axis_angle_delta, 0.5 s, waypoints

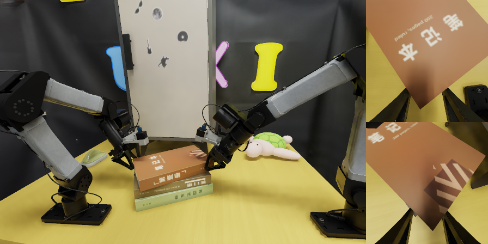R 156 -25 103, 23 58 -78, 94 -34 3, 55. L 159 261 102, -7 -52 -85, -99 11 1, 58. Camera -411 -2 414, 96 12 -26, 11 -99 -5

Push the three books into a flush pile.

right position: -2.0 1.0 -0.2; rotation: 0.18 0.49 0.85 4.3; gripper: 6.0
left position: 0.7 -0.1 0.4; rotation: -0.34 -0.88 -0.33 1.3; gripper: 7.0
